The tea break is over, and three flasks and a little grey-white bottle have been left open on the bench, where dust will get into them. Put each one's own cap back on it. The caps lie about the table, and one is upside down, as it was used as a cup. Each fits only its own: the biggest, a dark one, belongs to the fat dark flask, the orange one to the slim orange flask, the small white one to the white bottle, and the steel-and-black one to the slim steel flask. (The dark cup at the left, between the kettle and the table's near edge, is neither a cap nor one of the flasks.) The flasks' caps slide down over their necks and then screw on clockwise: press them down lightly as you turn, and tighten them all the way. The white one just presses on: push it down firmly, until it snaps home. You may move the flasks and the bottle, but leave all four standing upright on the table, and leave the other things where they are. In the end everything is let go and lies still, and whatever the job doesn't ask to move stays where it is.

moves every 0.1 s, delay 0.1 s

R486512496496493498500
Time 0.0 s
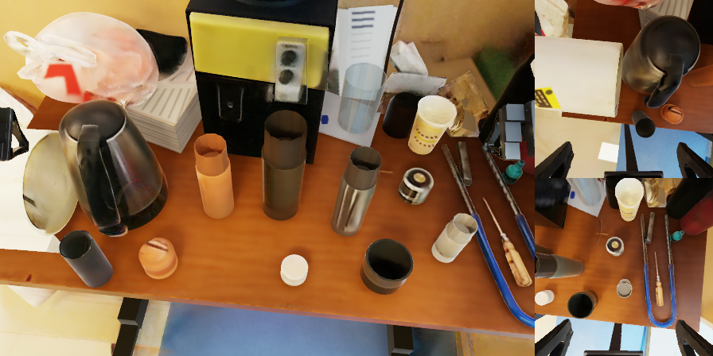C554 R587610339498589546600502500093 L412609339502588547600498500094

R472524491492486496500
R456537485488478493494
R451540480487474491494
R449539479489472489492
R450539480490472489495
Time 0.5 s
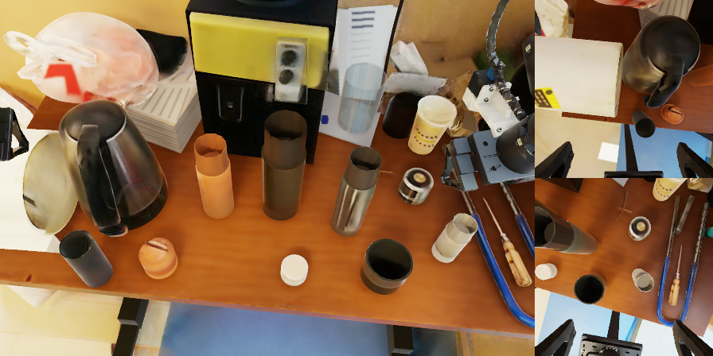C554 R572623335493595531597499524087 L412609339502588547600498500094

R449539481491473489494
R450539483492475490500
R449542485492477491494
R449546487492479491500
R449547489493481492495
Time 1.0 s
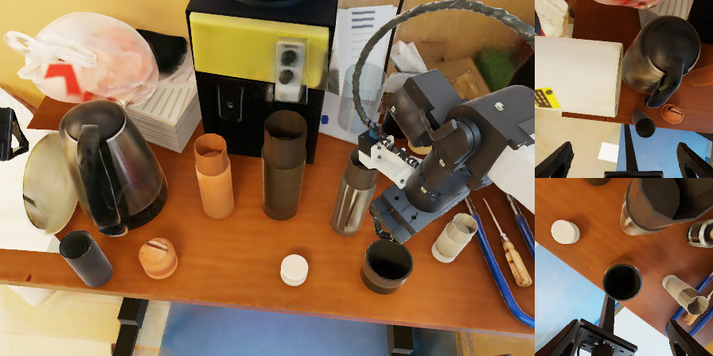C554 R549639326496599515579494561078 L412609339502588547600498500093

R449548491494483493500
R449549497494486495500
R450551501494489497500
R454551506494492498500
R456548507495493500500
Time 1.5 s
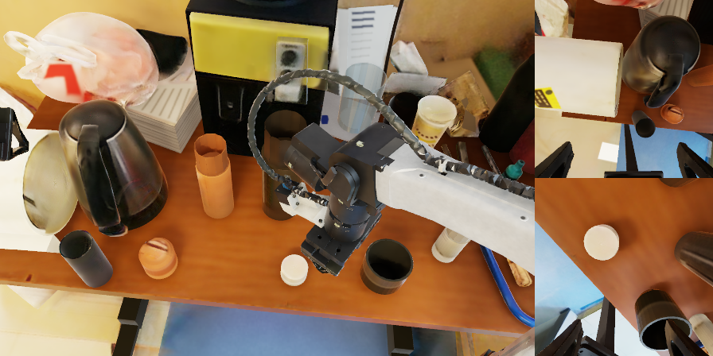C554 R528660324502600504562495578075 L412609339502588547600498500093

R464536507496495502500
R469524507498497503500
R479510505499498503500
R487503502
R494500499
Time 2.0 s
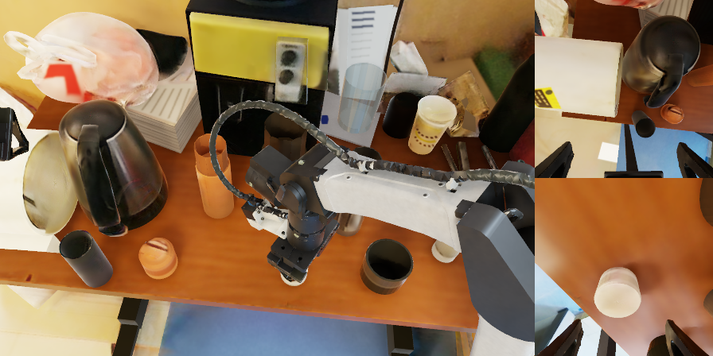C554 R517673327502600501558498582075 L412609339502588547600498500093

R496500497
R497500497
R497500497
R499500497
R501501496
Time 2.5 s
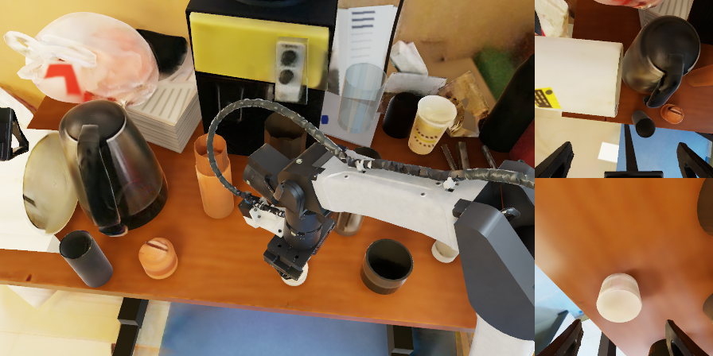C554 R516673328500600501557499582075 L412609339502588547600498500093

R502500496
R502500497
R501500498
hold
hold
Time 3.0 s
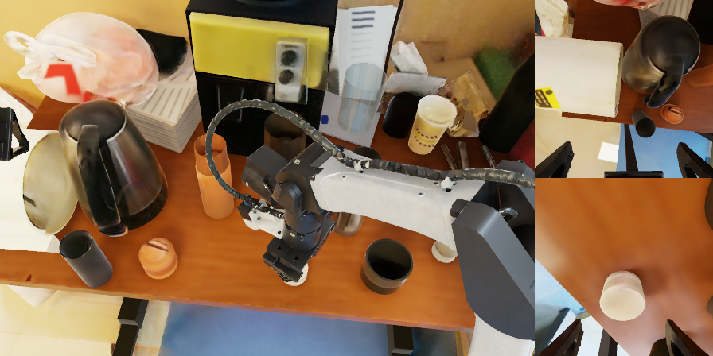C554 R516673326501600499557500582075 L412609339502588547600498500093

hold
R500510501
R499520502
R499528502
R500532501
R500525501
R499517502
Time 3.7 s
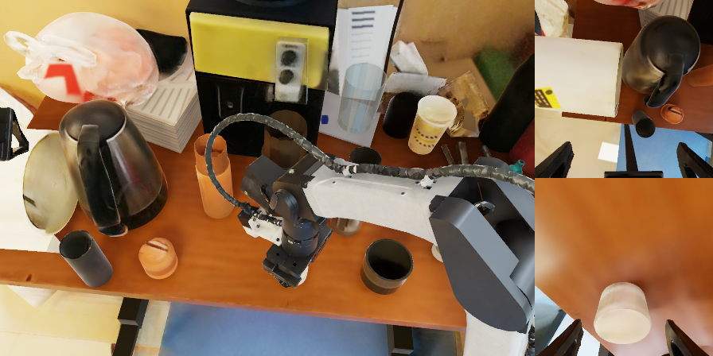C554 R516680326503600498557500582075 L412609339502588547600498500093

R498510502502501502488
R500507501501501502488
R501506500501500501494
R502505499
R502504499
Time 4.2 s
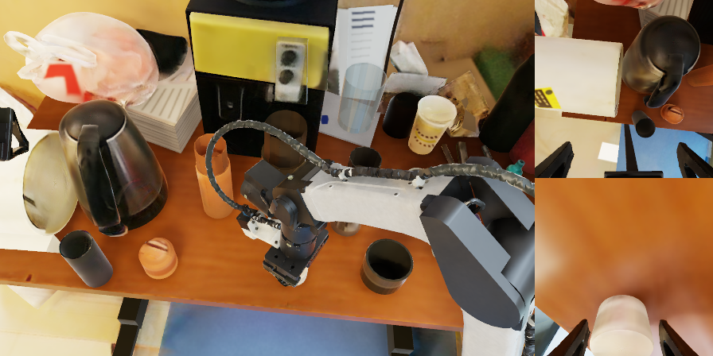C554 R515682327501600499557500582063 L412609339502588547600498500093

R503504499
R503503499500500500490
R501501500500500500490
R500500501500501500494
hold
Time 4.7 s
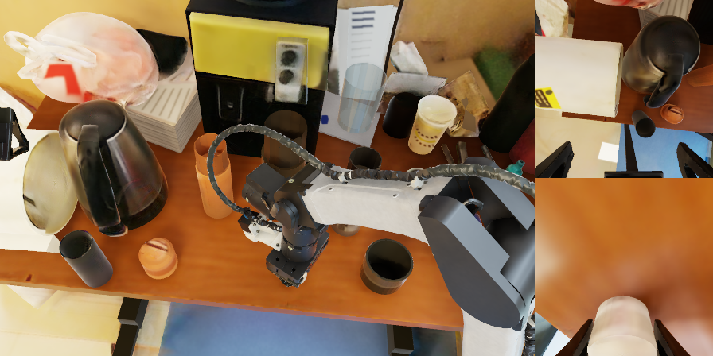C554 R516684327501600499557500582054 L412609339502588547600498500093

hold
hold
R500499501500500500460
R500499501500500500460
R500499501500500500460
R500499500500500500460
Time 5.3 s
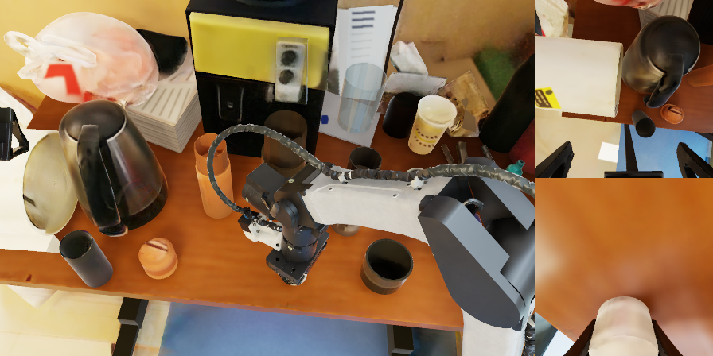C554 R516684327501600499557500582046 L412609339502588547600498500093

R500499500500500500460
R504487500501499501490
R509474500
R521457497502498502490
R532441497504496504490
R546435492504497504490
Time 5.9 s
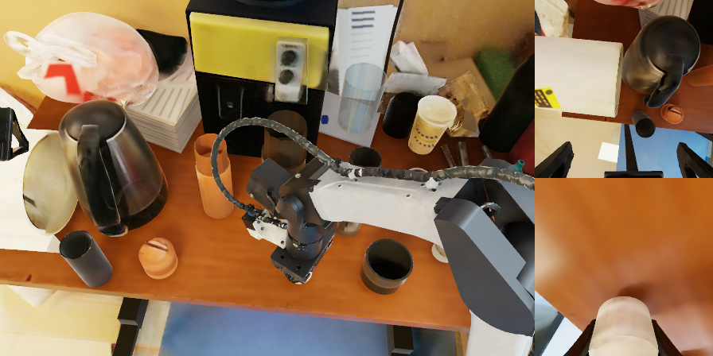C554 R519678326500600500557500582046 L412609339502588547600498500093

R557440484503497502490
R565451477500501499490
R568457475499505498490
R569462480498514498490
R570465483497520498490
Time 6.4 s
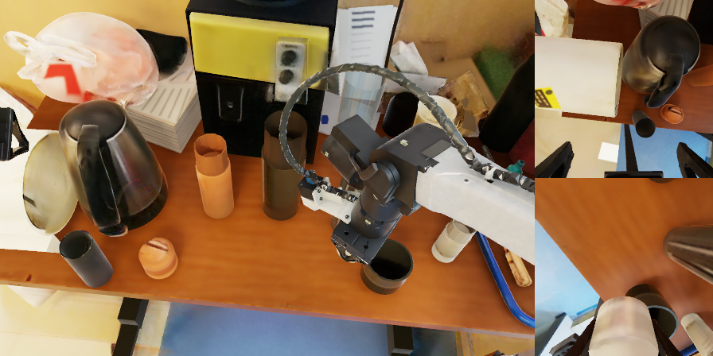C554 R540654324495600508563497578046 L412609339502588547600498500093

R569470493497529498490
R565472502497534499490
R562478515498539500490
R560485523497541500490
R557501526494538500490
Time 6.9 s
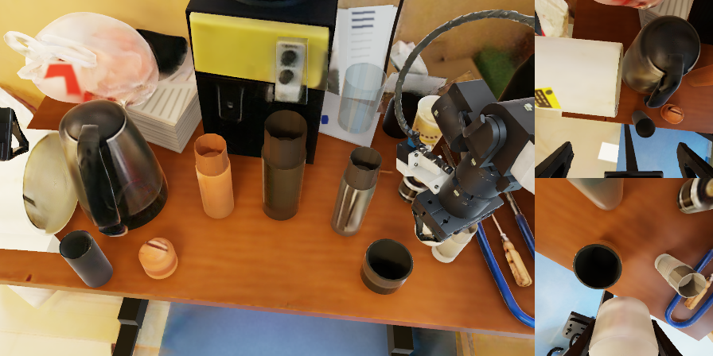C554 R568642327499600508591498542046 L412609339502588547600498500093

R553512528492535500490
R540515522494526501490
R529513517496519500490
R514505511500510500490
R506500507502505500490
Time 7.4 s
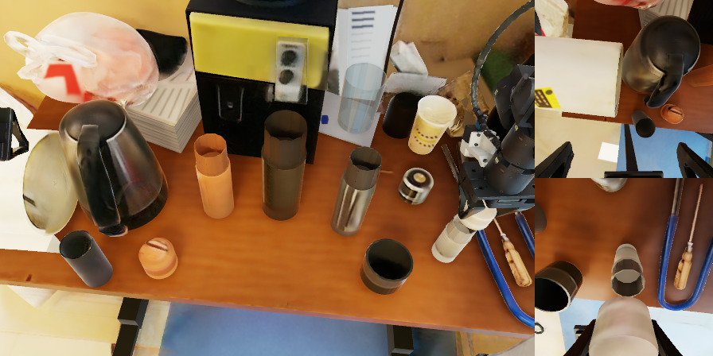C554 R586648335500600497600500503046 L412609339502588547600498500093

R502497505503502500490
R502496504
R502496504
R502496504
R501497503
R500498502
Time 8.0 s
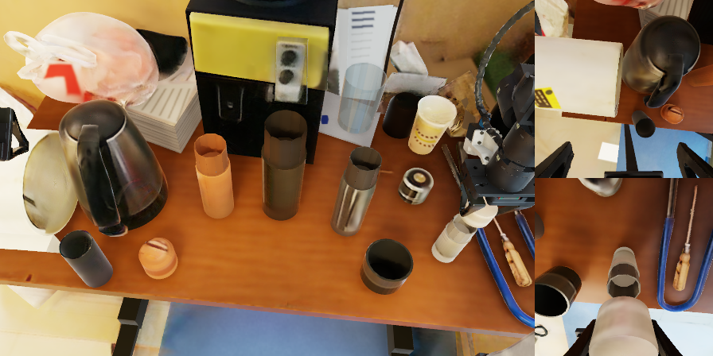C554 R587648336500600498600500500046 L412609339502588547600498500093

R500498501
hold
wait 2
R500506500 L516504502498505502500
R500513500 L532509503497510504500
R500521499499500499490 L550514503496515506500
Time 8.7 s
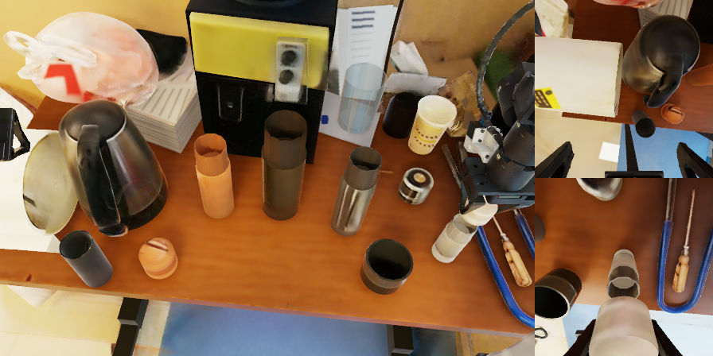C554 R587648337500600500600500500046 L414610339502589546600499497093

R499526497 L556518502495516508500
R499525498 L558517501496515509500
R500524499 L559517502497514510500
R500525499 L561519502498513509500
R500526498 L563520502499512509500
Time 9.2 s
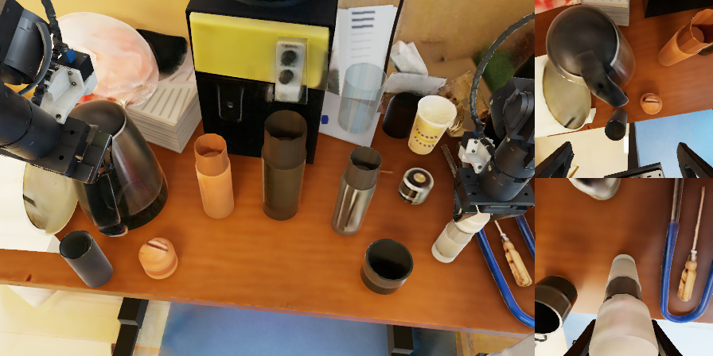C554 R587655337500600500600500499046 L441616339507592539594507467093

R500529498 L565521502501510508500
R500530498 L567521502502509507500
R500531498 L567521502503507505500
R500531498 L568520503503506504500
R500527498 L570517503505504502500
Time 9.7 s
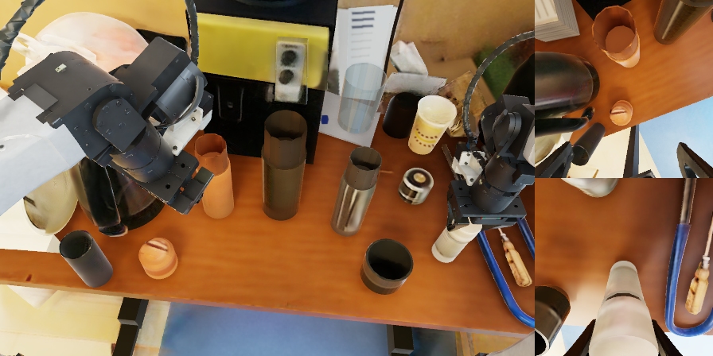C554 R587662337500600501600500499046 L471627337505594534583515447093

R500526497497499499490 L572515502507503500500
R500526497497499499490 L572516499508501499500
R500525497497499499490 L571517497508500498500
R500525497496499499490 L572518497509498497500
R500525497496499499490 L572519496509496495500
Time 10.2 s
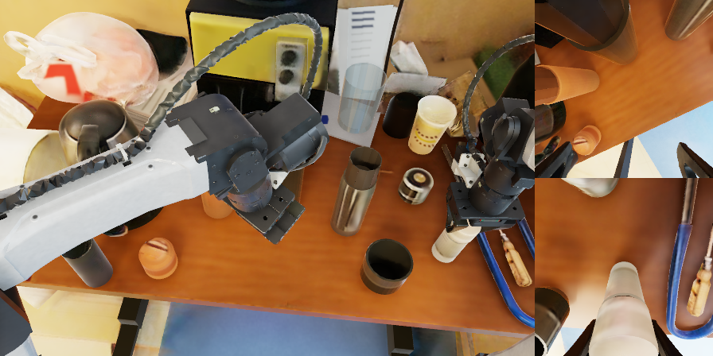C554 R587663337500600502600500499046 L502638333507593537577519439093

R500519497496499499490 L572520495510494492500
R500513497496499499490 L572522494510492490500
R500509497496499499490 L571524495509489487500
R501505497496499499490 L572525497509487485500
R501506497496499499490 L568527499507485483500
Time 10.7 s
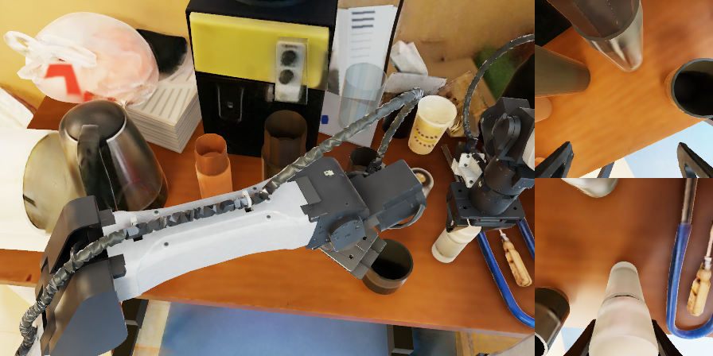C554 R587663337500600502600500499046 L531651328513589544580517442093

R500507497496499499490 L564527499506484482500
R500507498496499499490 L550521500505485483500
R500507498497499499490 L538515501504487486500
R501507498497499499490 L521504503504490490500
R501508498497499499490 L512496505504493493500
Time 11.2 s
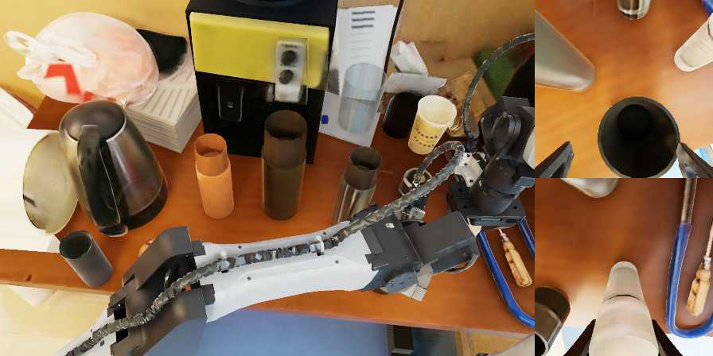C554 R587663337500600501600500499046 L552663325522584549589504454093

R501507498497499499490 L505494505503495496500
R500507498497499499490 L503495504503497498500
R500507497497499499490 L502496503503498499500
R500506496 L501497503503498500500
R500506497 L501497502
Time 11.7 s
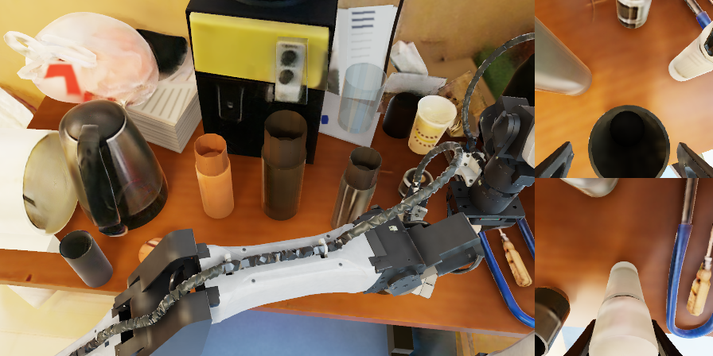C554 R587663337500600500600500499046 L554663326524582551591501458093

R500506496
R500506496 L499502499
R500506496 L498504499
R500506496 L498504499
R500506496 L498502499
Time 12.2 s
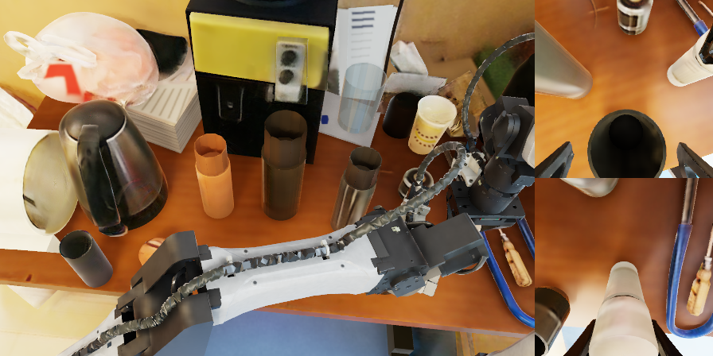C554 R587663337500600500600500499046 L555662327523581554591501459093

R500506496
R500506496
R500506496
R500506496
R500511496
R500517497
R500522497
R500527496
R500528496
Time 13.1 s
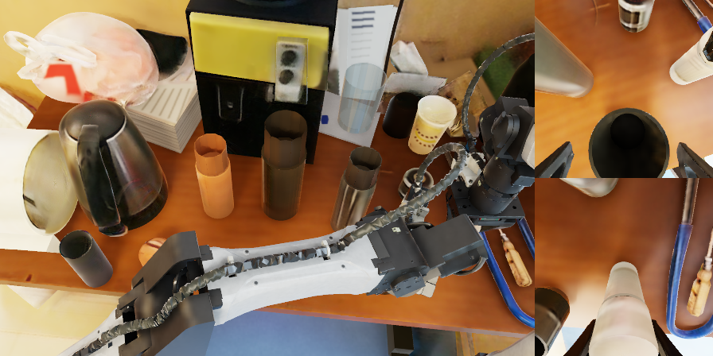C554 R587664337500600500600500499046 L554662327522582553591502459093

R500526497
R500526496497500500490
R500526496497500500490
R500525496497500500490
R500525497497500500490
R500519497497499500490
R500513497496499500490
R500509496496500500490
R500505496496500500490
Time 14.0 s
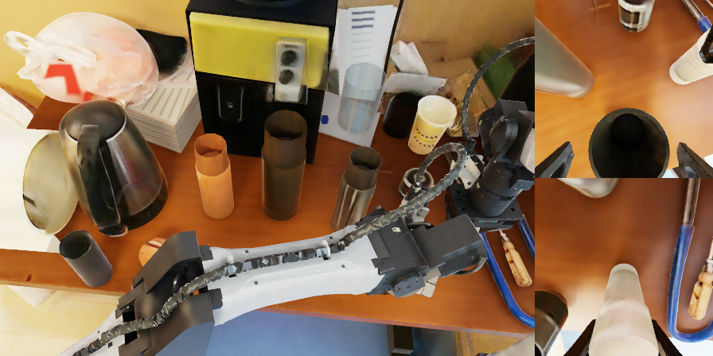C554 R587664337500600501600500499046 L554662327522582553591502459093

R500502496497500500490
R500500496
R500500496
R500500497
R500500497
R500501497
R500501497
R500501497
R500501497
R500501497
R500501497
R500501498
R500501498
R500501498
R500500498
R500500498 L502508500
R500501498 L504516499
R500501498 L505524499
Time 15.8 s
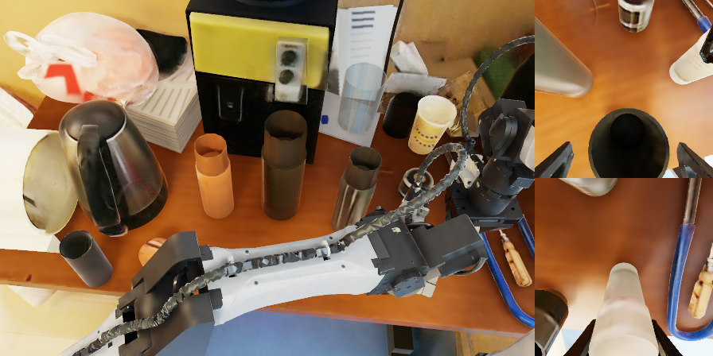C554 R587664337500600500600500499046 L554663327523582553591502459093

R500501498 L505529499
R500501498 L504528500
R500500498 L503525500
R500500498 L503519501500500500494
L503515501499500500494
